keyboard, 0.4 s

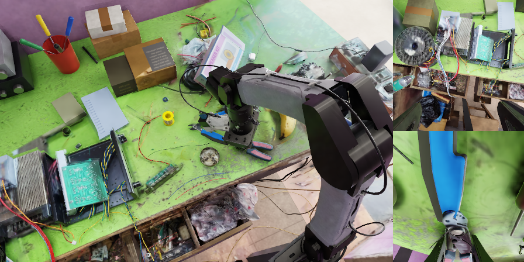R 127 686 311, 18 98 -8, 35 1 94, 32. L -294 386 -9, -29 86 43, 84 1 54, 92. Camera 701, 0 89 45, 100 0 0

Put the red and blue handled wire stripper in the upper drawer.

R> a26 r33 s31 i3 q7 j4 x32
